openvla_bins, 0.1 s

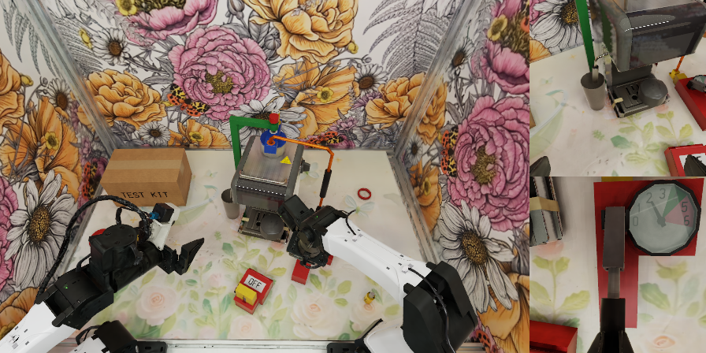R 114 214 814, 3 46 89, 92 34 -20, 12. L -190 133 701, 53 -30 79, 82 44 -37, 95. Camera 883, -1 -64 -77

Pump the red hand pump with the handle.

128 129 128 127 128 127 28 128 128 128 128 128 128 254
